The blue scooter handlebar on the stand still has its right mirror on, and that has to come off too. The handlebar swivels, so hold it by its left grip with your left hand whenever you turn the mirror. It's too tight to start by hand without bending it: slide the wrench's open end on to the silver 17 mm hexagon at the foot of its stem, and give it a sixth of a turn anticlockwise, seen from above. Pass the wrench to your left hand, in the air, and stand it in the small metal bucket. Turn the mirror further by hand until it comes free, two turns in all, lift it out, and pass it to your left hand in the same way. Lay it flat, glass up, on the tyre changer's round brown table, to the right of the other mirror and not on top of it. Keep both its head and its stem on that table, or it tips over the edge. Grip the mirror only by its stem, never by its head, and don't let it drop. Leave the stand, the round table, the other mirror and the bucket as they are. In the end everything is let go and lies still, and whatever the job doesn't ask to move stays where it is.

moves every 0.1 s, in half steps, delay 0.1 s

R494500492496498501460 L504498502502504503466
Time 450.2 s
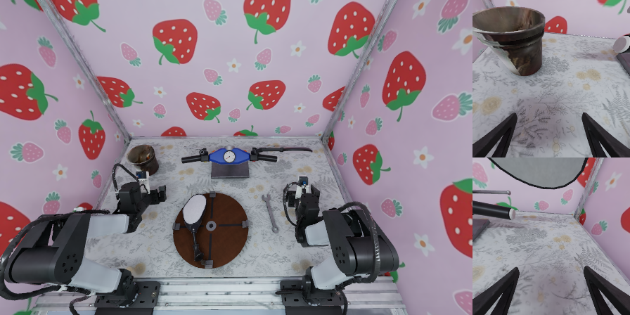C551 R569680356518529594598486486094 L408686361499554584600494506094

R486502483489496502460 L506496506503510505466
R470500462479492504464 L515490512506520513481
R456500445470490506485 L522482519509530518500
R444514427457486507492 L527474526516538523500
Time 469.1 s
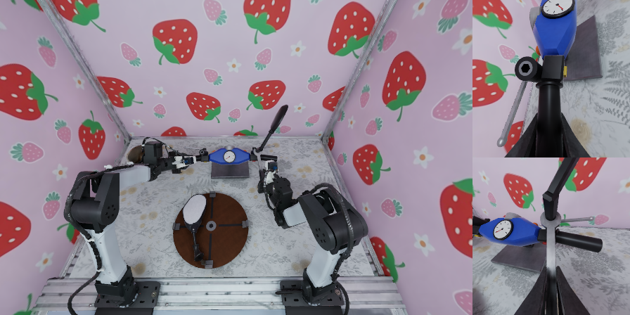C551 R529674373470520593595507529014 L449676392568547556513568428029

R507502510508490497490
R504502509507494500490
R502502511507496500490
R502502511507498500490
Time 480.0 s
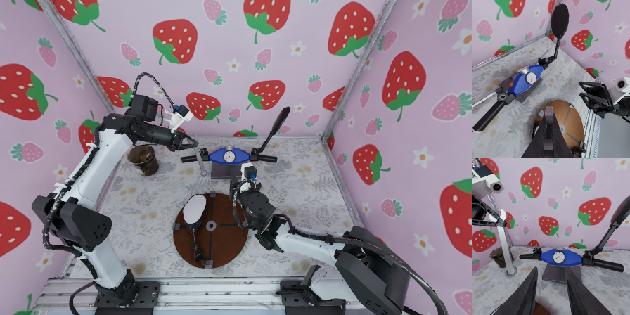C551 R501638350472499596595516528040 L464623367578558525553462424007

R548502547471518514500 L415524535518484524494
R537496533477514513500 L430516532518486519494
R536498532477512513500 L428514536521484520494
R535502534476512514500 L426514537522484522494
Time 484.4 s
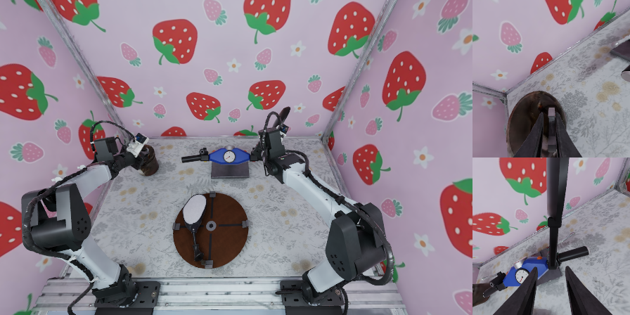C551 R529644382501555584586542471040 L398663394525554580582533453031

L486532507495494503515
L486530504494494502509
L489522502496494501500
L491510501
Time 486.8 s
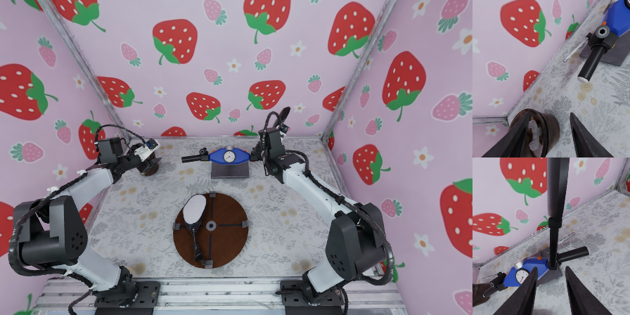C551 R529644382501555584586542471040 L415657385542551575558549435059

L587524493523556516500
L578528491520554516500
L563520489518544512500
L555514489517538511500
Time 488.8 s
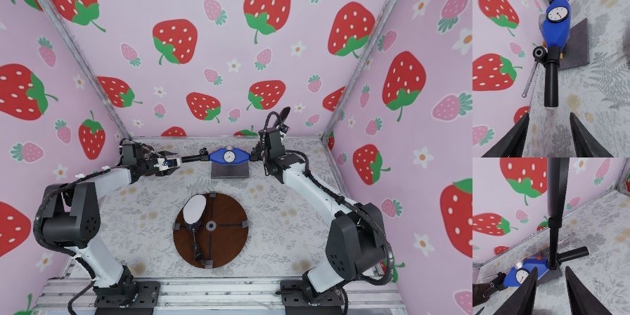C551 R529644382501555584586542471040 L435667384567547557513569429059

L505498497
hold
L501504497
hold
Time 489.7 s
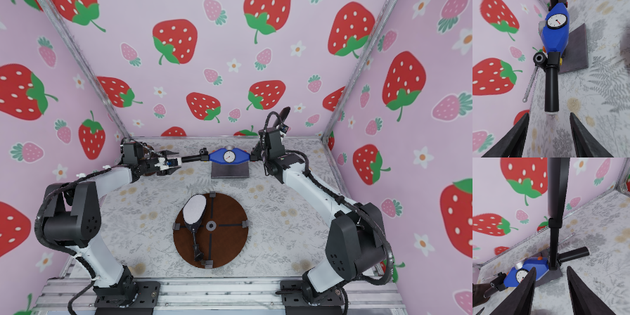C551 R529644383501554584586543471050 L439669385569547555511568428060

R490550528 L535516556507492500500
R488552529498502501500 L531516554507490500500
R489546527 L528514549504492499500
R491542523499500498500 L527518537502494499500
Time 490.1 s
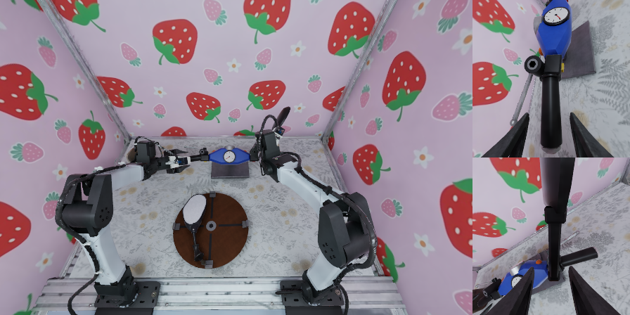C551 R527653387502555583585543470050 L446674391570546554510569428060

R494526513499500498460 L511508527502492499460
R497512507500500500460 L499496520503492501460
R499504503500500500468 L492488520506492501460
R499502503500500500483 L491490516503492501472
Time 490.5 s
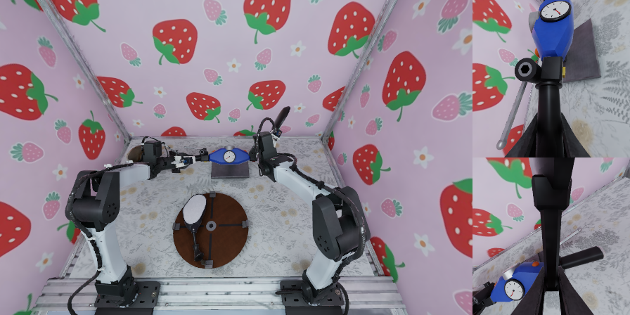C551 R527656389502556583585543469018 L449676393571547553510568427029

R499502503500500500483 L491492516503492501472
R499502503500500500484 L491490516503492501472
R500498500504486492490 L491492511503492501490
R501494497508474483490 L490494507501494502490
R501494497512462475490 L490494507501494502490
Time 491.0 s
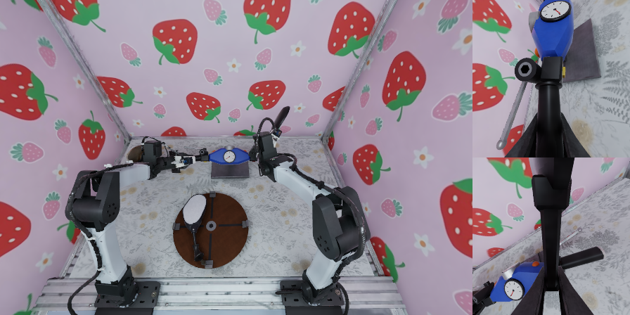C551 R527656389500555584587541472018 L449676393571547553510568427029

R499494498512454471490 L490494507503494501490
R498494497512450468490 L490494507501494502490
R498494497513448465490 L490494507501494502490
R498494497514448464490 L490494507501494502490
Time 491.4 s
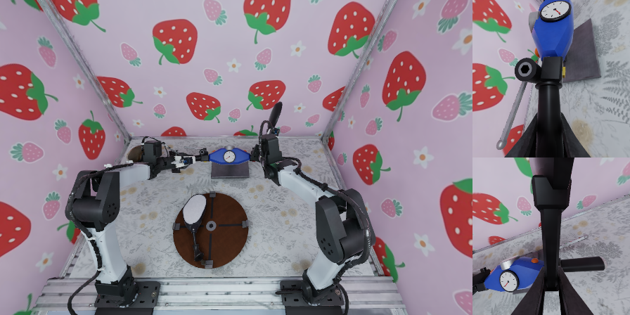C551 R526655389489551585595532493018 L449676393571547553510568427029

R498494497514448464490 L490494507501494502490
R499494496514448464490 L492494506501494502490
R499494496514448464490 L493494504
R498494494516448463490 L493494504
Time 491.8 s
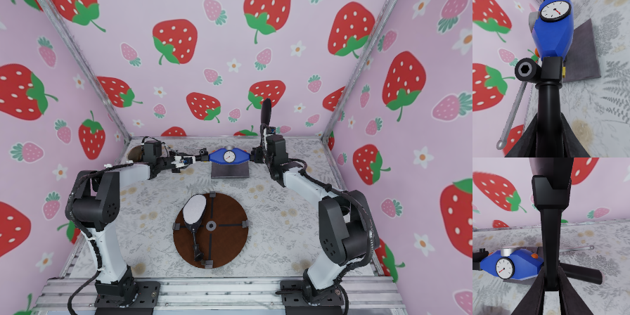C551 R526655389476548584597517517018 L449676393571547553510568427029

R498496494516448463490 L493494504
R500496493517448464490 L495494503
R500496493517448464490 L495494503
R501496494517448464490 L495494503
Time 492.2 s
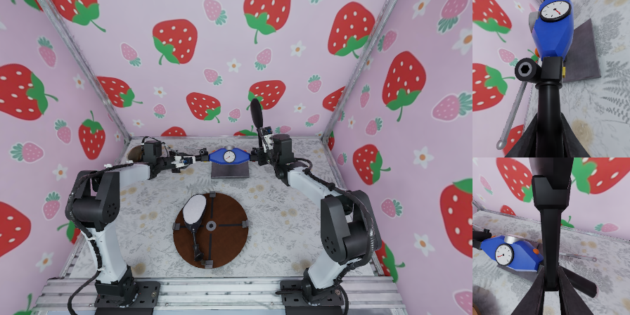C551 R526655389464547580591501540018 L449676393571547553510568427029

R501496494516450466490 L495494503
R501496494513450465490 L495494503
R501496494513450465490 L495494503
R501496494513450465490 L495494503
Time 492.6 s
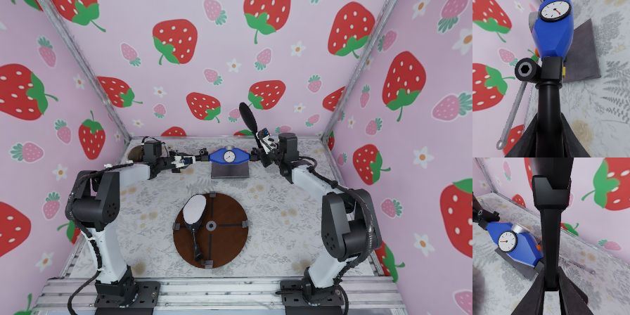C551 R525655388454547575580486558018 L449676393571547553510568427029

R504496495513450465490 L495494503
R504496495513452465490 L495494503
R504496495513452465490 L495494503
R506496494516452466490 L495494503
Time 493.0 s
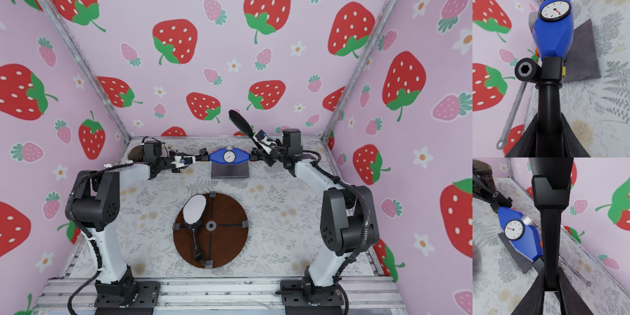C551 R525655388444552565559470575018 L449676393571547553510568427029

R506496494516452466490 L495494503
R507496496516452466490 L495494503
R507496496514452467490 L495494503
R508496494512464475490 L495494503
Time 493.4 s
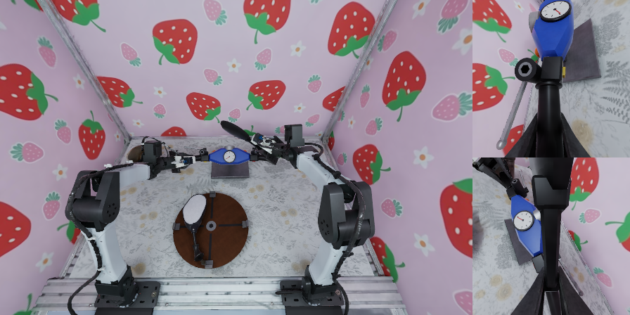C551 R525655388439557554535458584018 L449676393571547553510568427029

R509496496509476484490 L495494503
R514478486501500490540 L495494503
R519462478493514490540 L495496503
R522452471489524491534 L495494503
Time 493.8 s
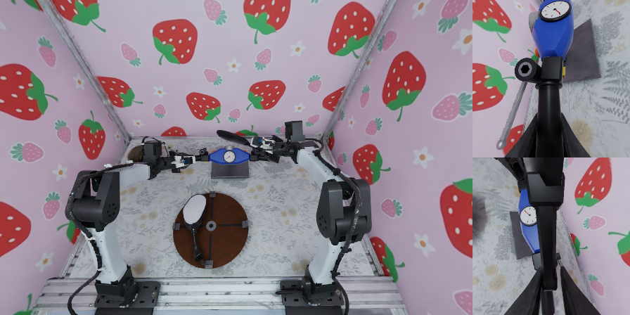C551 R526656388440561552527454584055 L449676393571547553510568427029

R513446469489518495505 L495494503
R508438468492518498500 L497494502
R502444467492516498500 L495494503
R500454464489514498500 L495496503
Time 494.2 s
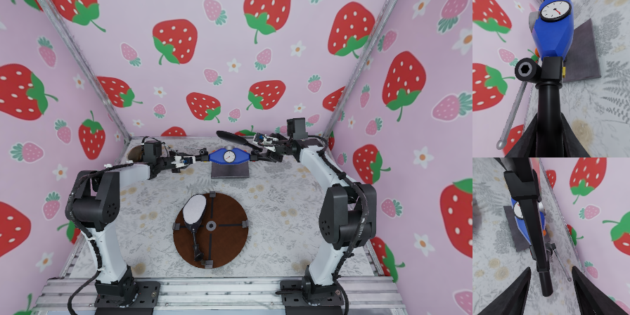C551 R530652387449565557534455582060 L449676393571547553510568427029

R496456465490512499500 L495494503
R495454467491512501500 L497494502
R497456466491510501500 L497494502
R495454467493510500500 L495494503
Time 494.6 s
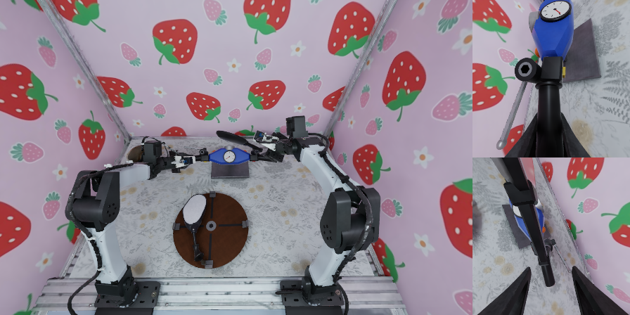C551 R531650385454568557539457582060 L449676393571547553510568427029

R493454468493508500500 L495494503
R492458469474538529500 L495494503
R491464472455568559500 L495494503
R492468474440592583500 L495494503
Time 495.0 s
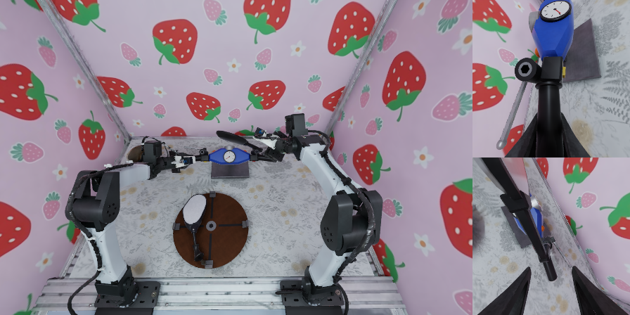C551 R532648384458570558549464579060 L449676393571547553510568427029

R491470475432604596500 L495494503
R489470476428610601500 L497494502
R489470476426614605500 L497494502
R489468476426616605500 L497494502
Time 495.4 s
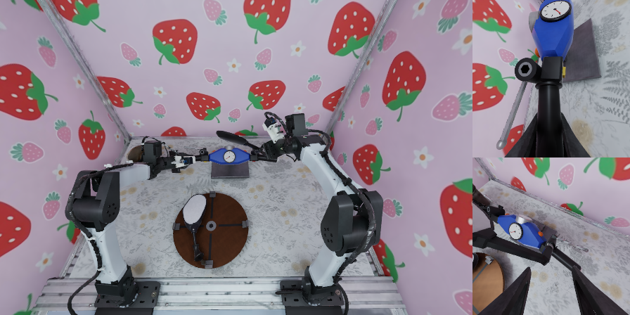C551 R531648383458570558587514547060 L449676393571547554510568427029

R489468476425616608500 L495494503
R487468477447584579500 L495496503
R488468479467550551500 L495494503
R488468479484524527500 L495494503
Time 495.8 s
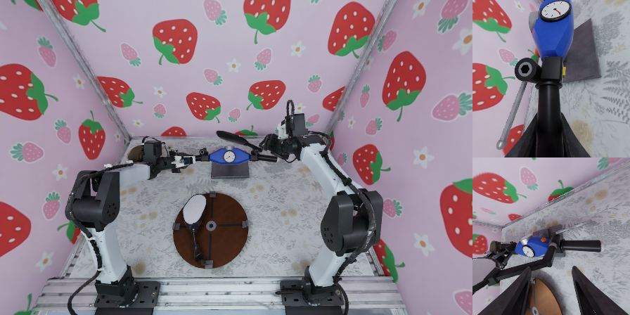C551 R531648383458570558579559486060 L449676393570547554510568427029

R488466479493510514500 L495494503
R488468479497502509500 L495494503
R488466479499498506500 L497494502
R488468482 L497494502
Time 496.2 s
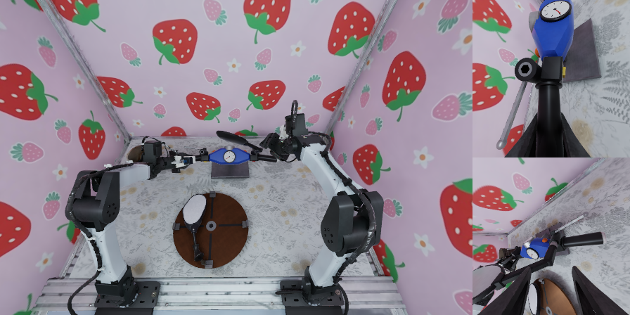C551 R531648382459570558575562479060 L449676393570547554510568427029

R489474488 L497496502
R491486494 L495496503
R495500496 L495496503
R497506499 L495494503
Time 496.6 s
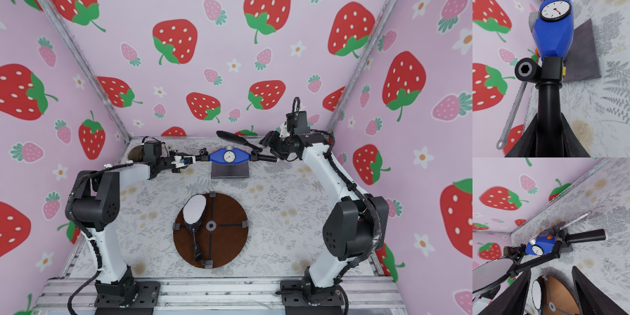C551 R530643380457569558575564480060 L449676393570547554510568427029

R498506501 L495494503
R499506503 L495496503
R499506503 L497496502
R499506503 L497494502
R499506503 L495494503
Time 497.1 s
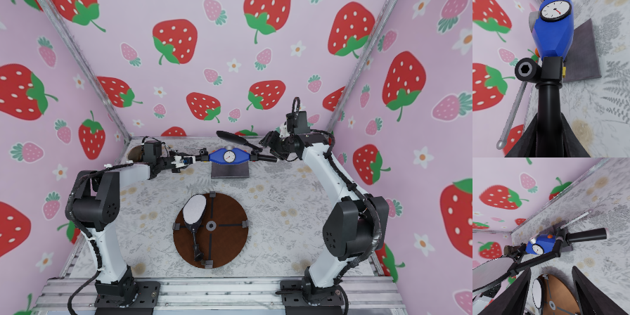C551 R530643380456569558575564481060 L449676393570547554510568427029

R499506503 L495494503
R499506503 L495494503
R501506502 L497494502
R501506502 L497494502
R501506502 L497496502
R501506502 L495496503
R501506502 L495494503
R501504502 L495496503
R501504502 L497496502
R501504502478534529500 L497494502
R501506502458566557500 L497496502
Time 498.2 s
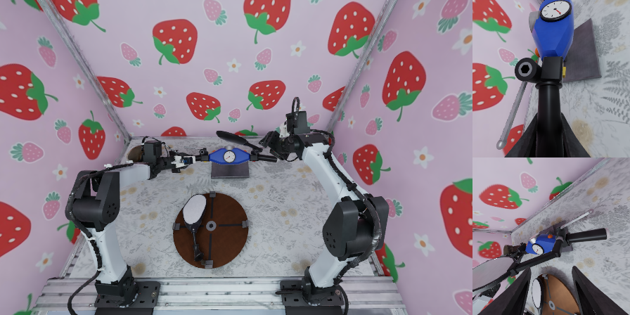C551 R529643380456569558574564480060 L449676393570547554510568427029

R501504502441594580500 L495494503
R501506502430608593500 L495496503
R502508499424614599500 L495494503
R502508499422618600500 L497494502
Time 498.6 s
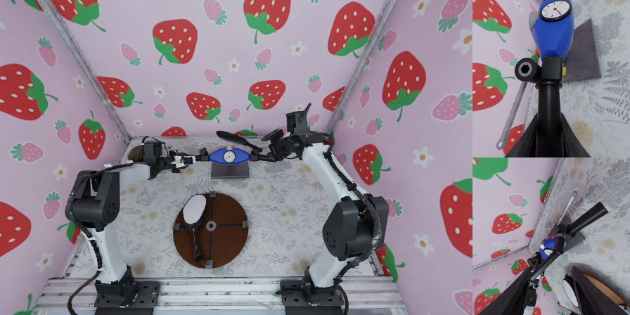C551 R529642380457568559525572435060 L449676393570547554510568427029

R506518501438598563500 L497496502
R511530505452578525500 L497496502
R509532511463558496500 L495494503
R511528512469548479500 L495496503
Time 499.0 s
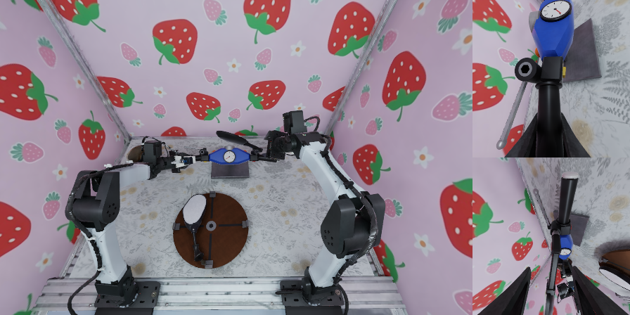C551 R528645382463573557480554418060 L449676393570547554510568427029

R507546517480532484500 L495496503
R503564522487520492500 L497496502
R505572518488512496500 L497496502
R503568519489508495500 L497496502
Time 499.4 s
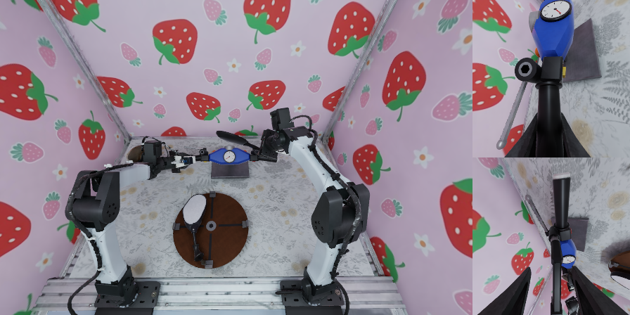C551 R526651386471579555475549416060 L449676393570547554510568427029

R505546511492508496460 L495494503
R506524506495506496460 L495494503
R507510500498506497460 L497496502
R509508499498506497480 L497494502
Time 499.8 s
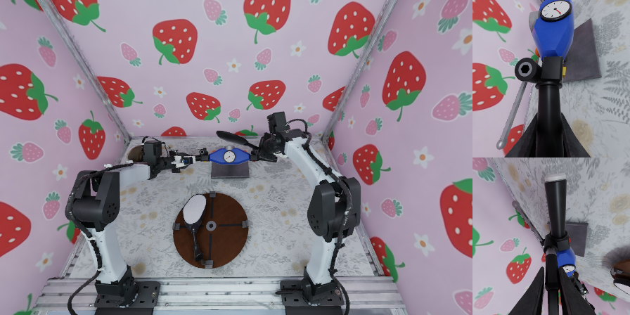C551 R525655388472580553475547415019 L449676393570547554510568427029

R509508499498506497483 L497496502
R509508499498506497484 L495494503
R509508499498506497484 L497496502
R509508499510468472490 L497496502
R509506499521428445490 L497496502
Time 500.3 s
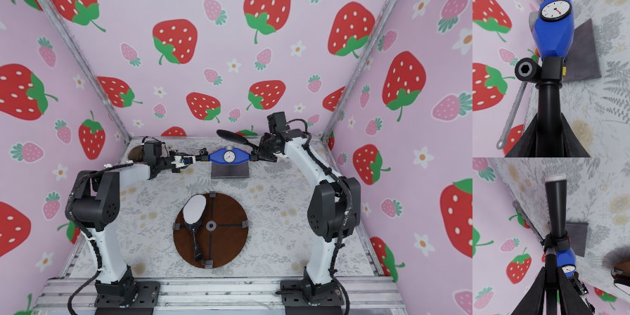C551 R525655388472580553477548415018 L449676393570547554510568427029

R509506499531396424490 L495496503
R509504499537378411490 L495496503
R510504501539368407490 L495496503
R510502501539364404490 L497496502
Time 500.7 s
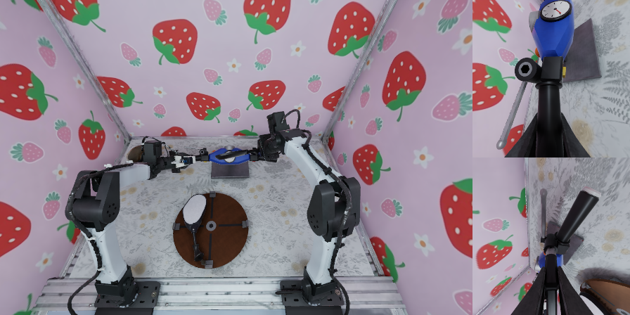C551 R525656387472581552537559428018 L449676393570547554510568427029

R508502502540362401490 L497494502
R508500502542360400490 L497496502
R507500503542360400490 L495496503
R507498503543358399490 L495496503
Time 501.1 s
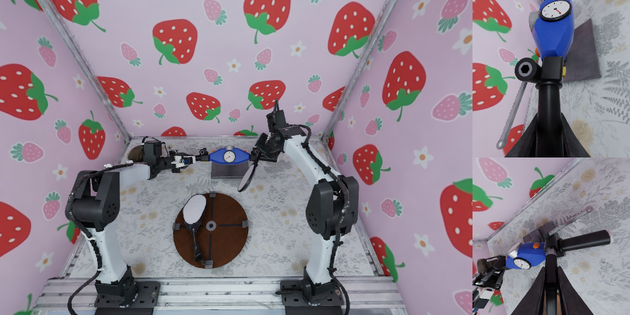C551 R526656387473582550586544474018 L449676393570547554510568427029

R507498503543356399490 L495494503
R506498501543356399490 L497496502
R506498501542356400490 L497494502
R506498501542356397490 L497496502
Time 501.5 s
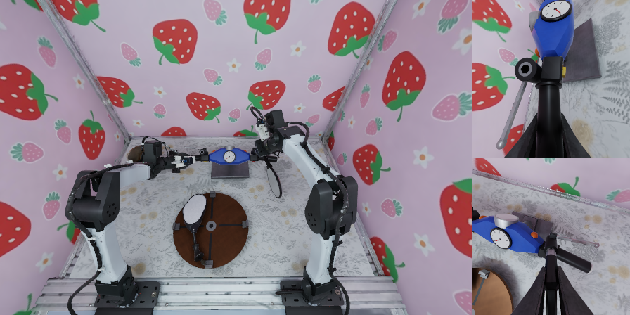C551 R526656387476583550591501541018 L449676393570547554510568427029

R506496501542356397490 L497496502
R506496501543356399490 L497496502
R506496501543356399490 L495494503
R507496500544356401490 L495496503
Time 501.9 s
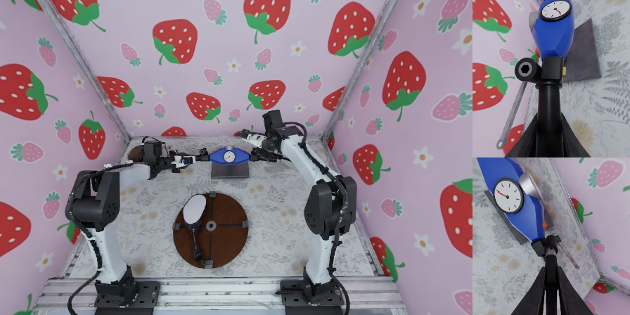C551 R527656387480583551528455585018 L449676393570547554510568427029

R506496501544356401490 L497496502
R507494500544356401490 L497494502
R506494501533394427490 L497496502
R506494501523432451490 L495496503
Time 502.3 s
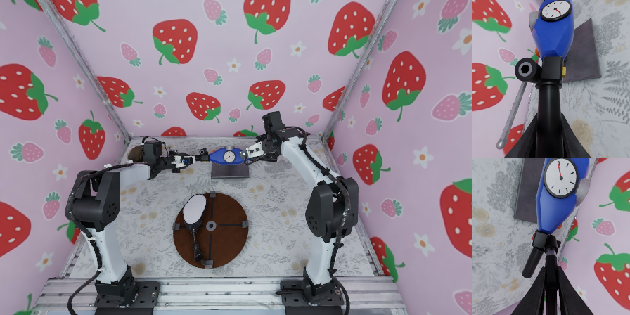C551 R527655387480582554454444569018 L449676393570547554510568427029

R514472488517480472540 L497496502
R521450474517512482540 L497494502
R525426459518534488535 L497494502
R530402451521546491505 L495496503
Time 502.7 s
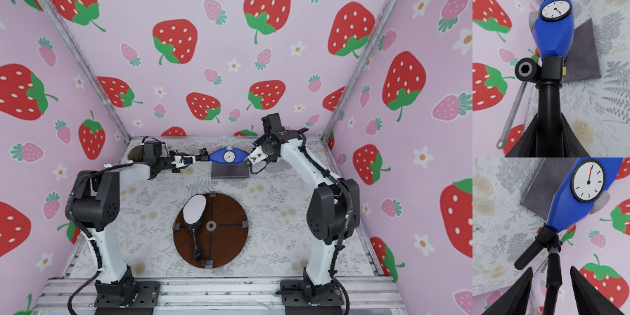C551 R528655386486582556442447562057 L449676393570547554510568427029

R528418462514574524500 L495496503
R530452473503596555500 L495496503
R528486481494612581500 L497496502
R523500484491620595500 L497496502
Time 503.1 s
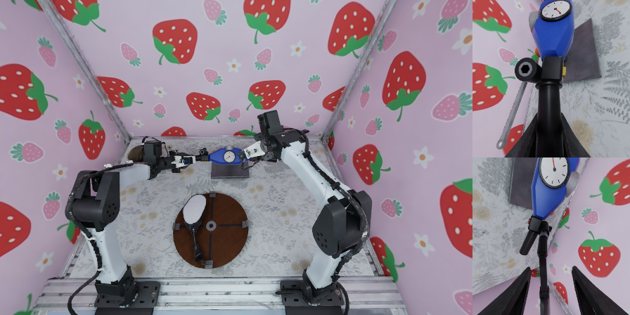C551 R529643382496576565478436573060 L449676393570547554510568427029

R519498485491624602500 L497496502
R514498486493626605500 L497494502
R513496487495592578500 L497496502
R512494489497560550500 L497496502
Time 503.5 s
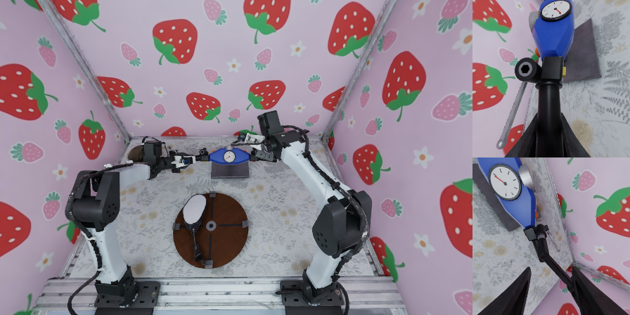C551 R529644382498576565540442570060 L449676393570547554510568427029

R511494488498532526500 L497496502
R511496488497518514500 L497496502
R511494488497512507500 L497496502
R511494488498508504500 L495494503
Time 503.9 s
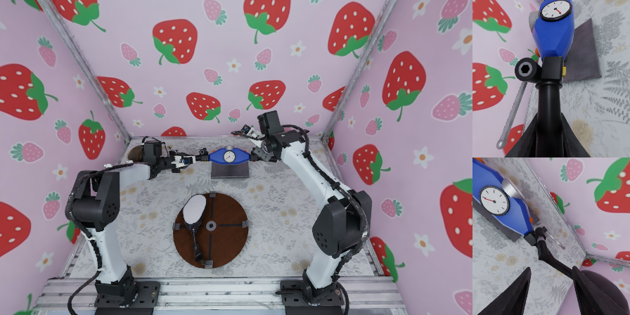C551 R529644381498576565561450562060 L449676393570547554510568427029

R511494491498506501500 L495494503
R509492492 L497496502
R506490494 L497496502
R504490495 L497496502
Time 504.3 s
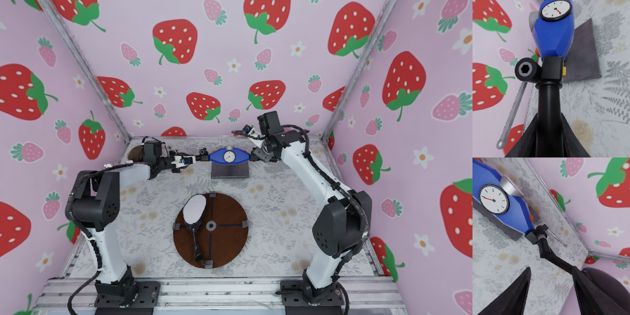C551 R530645380499577563563451561060 L449676393570547554510568427029

R503492498 L497496502
L497496502
L497496502
R498504501 L497496502
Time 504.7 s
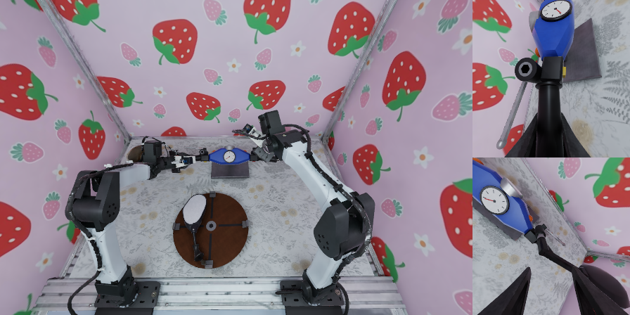C551 R530643380499577564563451560060 L449676393570547554510568427029

R498504501 L497496502
L497496502
L497496502
L497496502
L495496503
R498502501499534532500 L495496503
R499502503501570562500 L497496502
R499502503499600589500 L497496502
R498498504501616603500 L497496502
R498496504501624610500 L497496502
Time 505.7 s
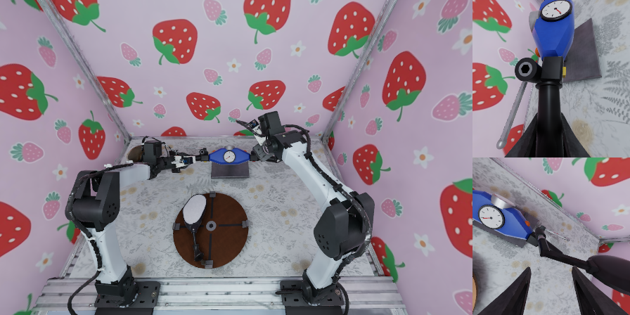C551 R530644379499577564588470538060 L449676393570547554510568427029

R498496504501628613500 L497496502
R498496504502630614500 L497496502
R498494504500630615500 L497496502
R498494504500630615500 L497496502
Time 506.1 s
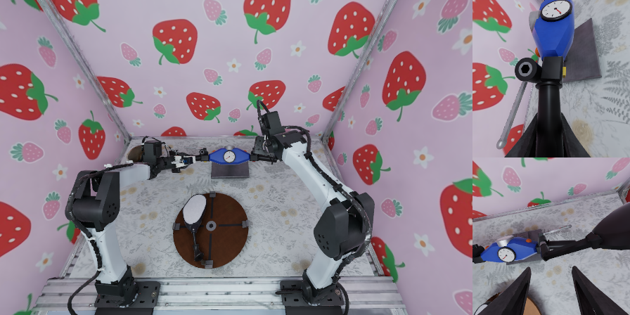C551 R530644379499577564596519479060 L449676393570547554510568427029

R498496504501630617500 L497496502
R499502510511606577500 L497496502
R502508518517584537500 L497496502
R501506531522564504500 L497496502
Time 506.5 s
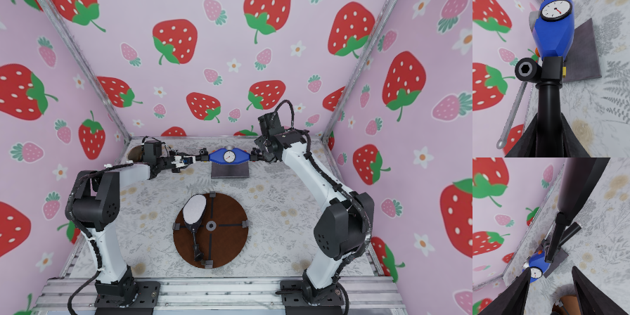C551 R531644380504576565548555432060 L449676393570547554510568427029

R494510538524554489500 L497496502
R493534540514536488500 L497496502
R496540541510522493500 L497496502
R498534537506512498500 L497496502
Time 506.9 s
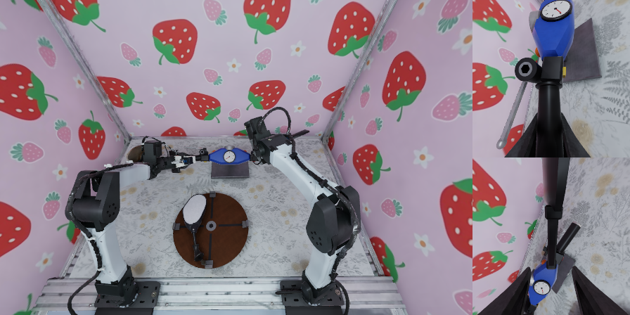C551 R528649383519572567539557427060 L449676393570547554510568427029

R497530531504506499500 L497496502
R497530524 L497496502
R496532522 L495496503
R497534521 L497496502
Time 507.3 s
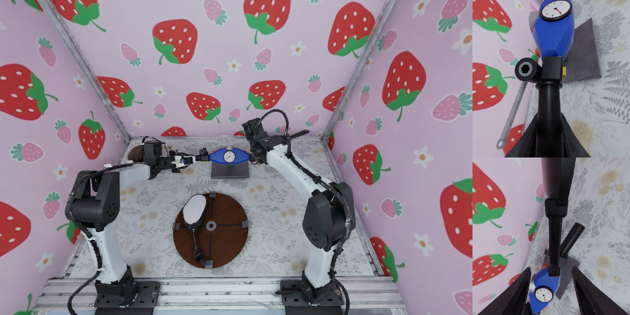C551 R528650385519571568537559428060 L449676393570547554510568427029

R497538521 L497496502
R497538521498502497500 L497496502
R497534517496502498460 L497496502
R497528514498502497460 L497496502
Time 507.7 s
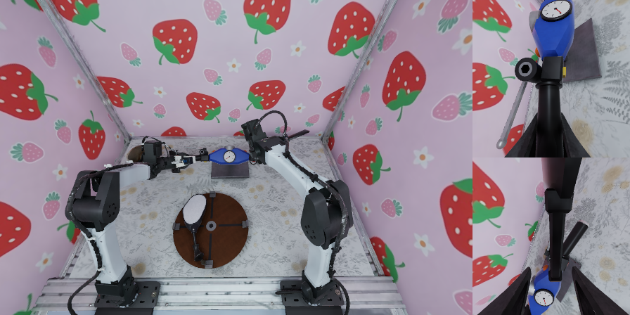C551 R527653387519571568537559428042 L449676393570547554510568427029

R499522513498502497460 L497496502
R499518513499502498479 L497496502
R499516513499502498483 L497496502
R497516514499502498484 L497496502
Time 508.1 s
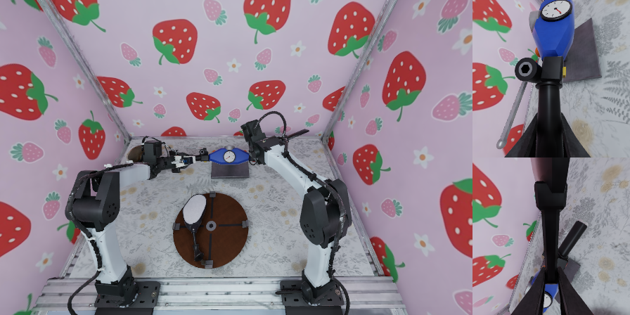C551 R527654386519571567538558428018 L449676393570547554510568427029

R497516514499502498484 L497496502
R498510511505488489490 L497496502
R498504508508474480490 L497496502
R498504508513462472490 L497496502
